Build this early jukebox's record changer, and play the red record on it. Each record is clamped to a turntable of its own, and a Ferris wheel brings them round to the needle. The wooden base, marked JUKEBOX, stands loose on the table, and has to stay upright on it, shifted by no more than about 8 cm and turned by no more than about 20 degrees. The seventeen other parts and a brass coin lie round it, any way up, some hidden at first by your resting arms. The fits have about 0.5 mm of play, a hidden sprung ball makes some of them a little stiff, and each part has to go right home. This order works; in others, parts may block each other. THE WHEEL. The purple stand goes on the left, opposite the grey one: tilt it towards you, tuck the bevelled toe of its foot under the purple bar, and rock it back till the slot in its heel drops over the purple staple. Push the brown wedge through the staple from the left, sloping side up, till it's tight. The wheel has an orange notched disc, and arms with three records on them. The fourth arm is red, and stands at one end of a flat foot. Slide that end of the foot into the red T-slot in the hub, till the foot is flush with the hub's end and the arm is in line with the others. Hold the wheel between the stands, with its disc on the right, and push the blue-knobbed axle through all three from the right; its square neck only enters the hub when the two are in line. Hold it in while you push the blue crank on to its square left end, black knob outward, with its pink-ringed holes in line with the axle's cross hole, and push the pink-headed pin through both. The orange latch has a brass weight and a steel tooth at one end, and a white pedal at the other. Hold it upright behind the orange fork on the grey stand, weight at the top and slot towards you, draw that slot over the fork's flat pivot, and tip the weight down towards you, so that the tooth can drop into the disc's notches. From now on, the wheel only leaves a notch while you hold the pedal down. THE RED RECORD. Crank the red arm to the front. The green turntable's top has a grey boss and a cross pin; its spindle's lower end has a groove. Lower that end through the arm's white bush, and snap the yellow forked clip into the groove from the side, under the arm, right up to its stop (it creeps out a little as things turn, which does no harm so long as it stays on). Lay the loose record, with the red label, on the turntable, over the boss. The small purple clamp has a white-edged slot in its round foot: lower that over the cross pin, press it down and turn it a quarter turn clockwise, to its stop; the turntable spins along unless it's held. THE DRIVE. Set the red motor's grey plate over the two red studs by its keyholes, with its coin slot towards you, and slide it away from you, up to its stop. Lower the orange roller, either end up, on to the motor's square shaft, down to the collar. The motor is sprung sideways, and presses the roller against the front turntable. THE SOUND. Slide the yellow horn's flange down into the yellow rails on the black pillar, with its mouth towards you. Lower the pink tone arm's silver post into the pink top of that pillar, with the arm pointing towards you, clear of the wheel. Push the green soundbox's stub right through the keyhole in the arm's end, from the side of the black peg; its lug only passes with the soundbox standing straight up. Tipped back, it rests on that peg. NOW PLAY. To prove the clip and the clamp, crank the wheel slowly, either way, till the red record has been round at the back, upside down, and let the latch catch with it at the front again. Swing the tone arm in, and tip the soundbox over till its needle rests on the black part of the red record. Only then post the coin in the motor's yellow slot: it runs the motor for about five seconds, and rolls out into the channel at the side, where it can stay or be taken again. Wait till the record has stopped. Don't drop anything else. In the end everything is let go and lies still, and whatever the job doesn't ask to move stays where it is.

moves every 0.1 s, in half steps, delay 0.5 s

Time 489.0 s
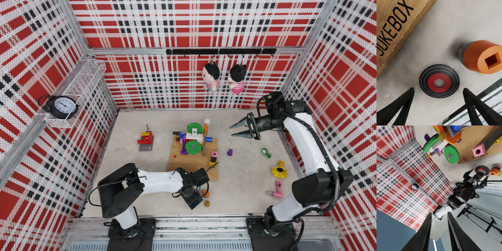C551 R544636348411546503533568435031 L502720312511599510561501421093

L508502509504494495500
L508502509503494497500
L508502509503494497500
L506502508503494497500
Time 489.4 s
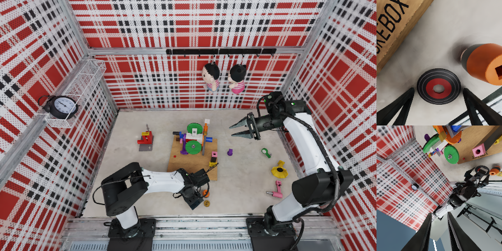C551 R544636348411546503533568435031 L503722313511599510561501421093

L506502508503494497500
L505502507
L502502504
L500502503
L500502503500498500460
L500502503500500500460
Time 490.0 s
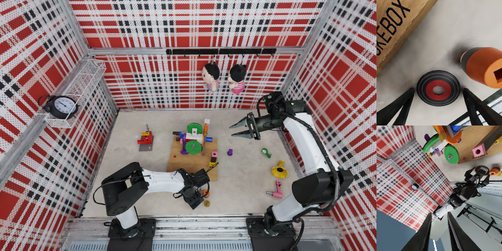C551 R544636348411546503533568435031 L503722313512599511562501422093

L499502502500500500460
L497502500500500500460
L497502500500500500460
hold
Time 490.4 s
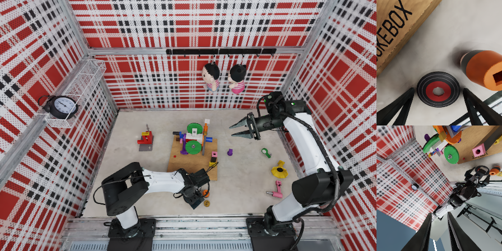C551 R544636348411546503533568435031 L504722314513598512563501423086

hold
hold
hold
hold
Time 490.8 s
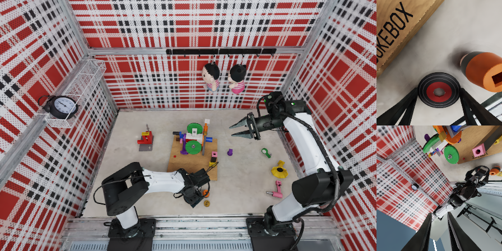C551 R544636348411546503533568435031 L504722314513598512563501423079

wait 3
L497498500
L497494500
L497486500
L497478500
L499468502
L500460503
L503444513
L508430522
L510408542502500494490
L508396550
L503378562500502497490
L498368566
L494358567496506499490
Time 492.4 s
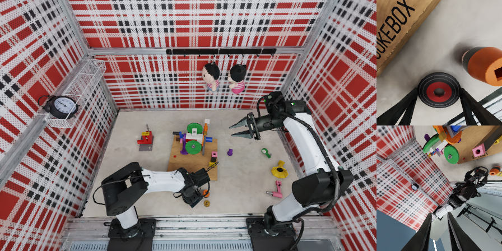C551 R544636348411546503533568435031 L503720314510599511564502423079

L489360564494508501490
L486370558491508505490
L481380554488510508490
L482408553488510508490
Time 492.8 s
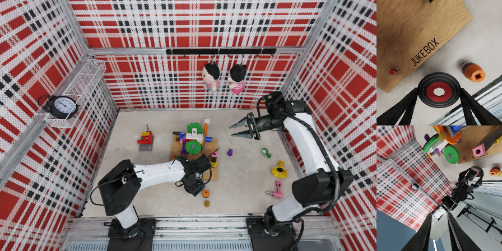C551 R544636348411546503533568435031 L506707324512598514567502426079

L482434550488512508490
L484460536486512507490
L489484538489514504490
L495496537492516501490
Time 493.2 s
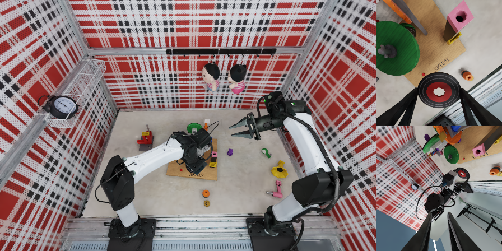C551 R544636348411546503533568435031 L508684340515597517569502427079

L498500540494514501490
L504498537497514497490
L504494527498512496490
L503496515498512496490
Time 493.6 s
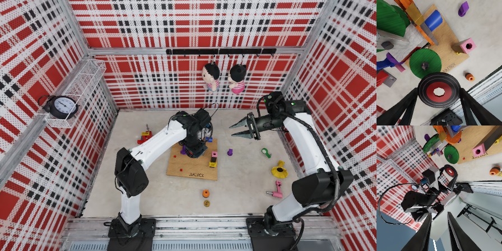C551 R544636348411546503533568435031 L507675353512598515568503427079

L504496511499510494490
L505496507499508494490
L506498508499508494490
L507500511499506494490
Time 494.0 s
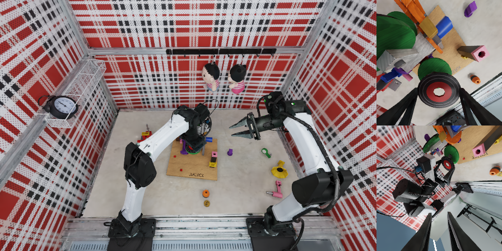C551 R544636348411546503533568435031 L507678361511599513566503425079

L507502511499506494490
L507502514501506493490
L508496509501506493490
L506492505499506492490
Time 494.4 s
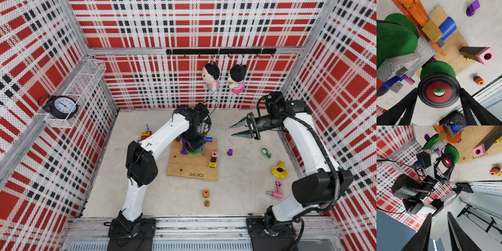C551 R544636348411546503533568435031 L507680362510599512564503423079

L504492501498506493490
L504492498498506493490
L504492498499504494490
L505492497499504494490
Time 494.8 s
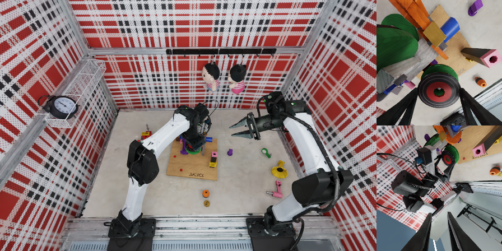C551 R544636348411546503533568435031 L507682364510599512564503423079

L504492498498504496490
L501494498
L500492500
L500494500
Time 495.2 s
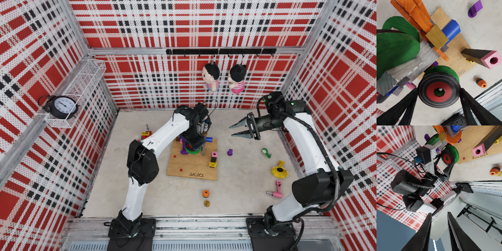C551 R544636348411546503533568435031 L507682365511599513563503422079

L501494498
L501494498
L500496500
hold
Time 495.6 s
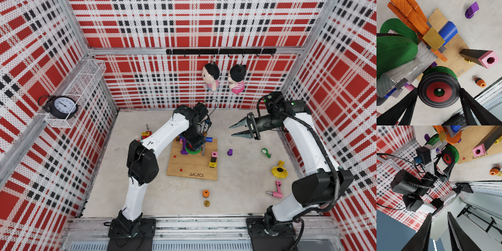C551 R544636348411546503533568435031 L508682365513598511562501421079

hold
hold
L498504499500502500490
L498506499500504500490
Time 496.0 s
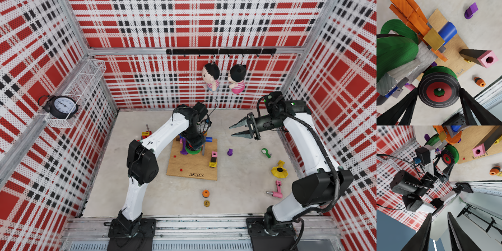C551 R544636348411546503533568435031 L508681365513598511562501421079

L498510499500508500490
L497512497500510500490
L497512497500508500490
L497508500
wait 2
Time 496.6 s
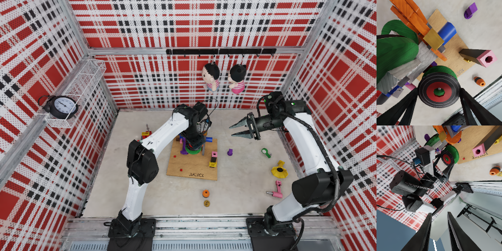C551 R544636348411546503533568435031 L508681365513598511561501421079

hold
hold
hold
L500496500
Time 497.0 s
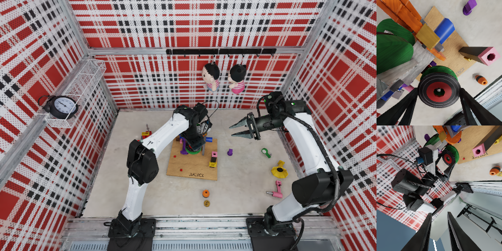C551 R544636348411546503533568435031 L507682364513599510558501418079

L500492500
L500492500
L500492497
L498492499
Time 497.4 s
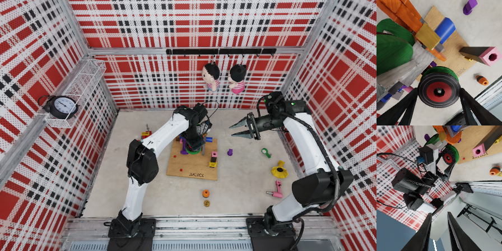C551 R544636348411546503533568435031 L507683364513599510558501418079

L498492499
L500492500
L500496500
hold
hold
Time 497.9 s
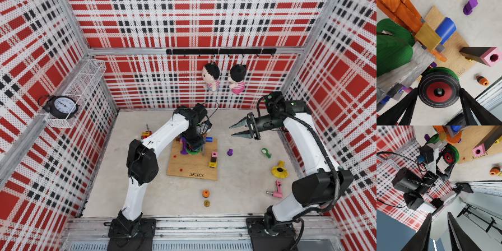C551 R544636348411546503533568435031 L507683365513599510558501418079

L500502500
L500506500
L500510500
L500512500
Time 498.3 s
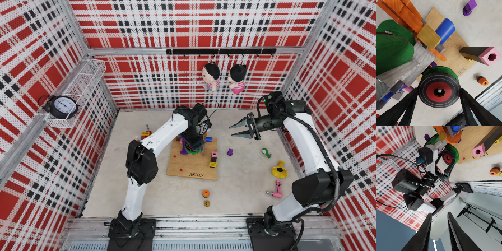C551 R544636348411546503533568435031 L507683365514598511558501418079

L502512501
L502512501
L502508501
L502504501
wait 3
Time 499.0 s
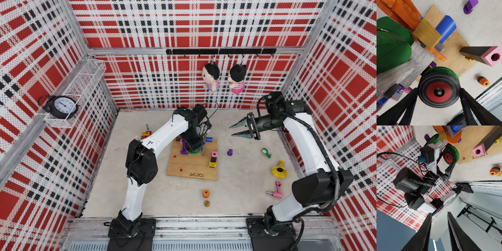C551 R544636348411546503533568435031 L507685364513599510558501418079

hold
hold
L501502498501504498490
hold
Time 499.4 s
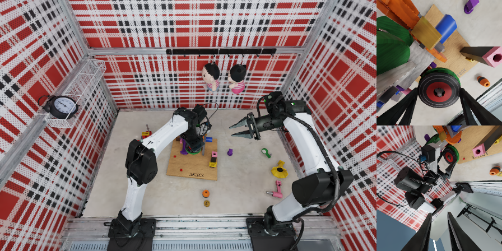C551 R544636348411546503533568435031 L507685364514599510558501418079

hold
hold
hold
hold
hold
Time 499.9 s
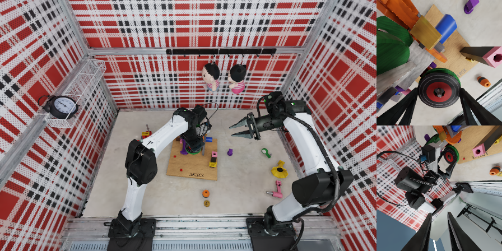C551 R544636348411546503533568435031 L507685364514598511557501418079

L500502500
L500504500
L500506500
L500508500
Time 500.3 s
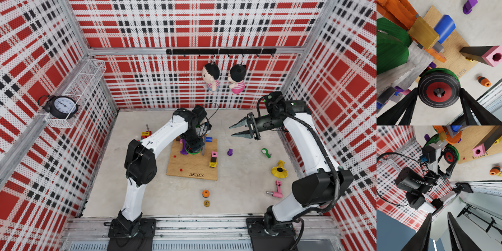C551 R544636348411546503533568435031 L507685364515598511556501417079

L500508500
L500508500
L498506499
L498504499
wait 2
L498504499
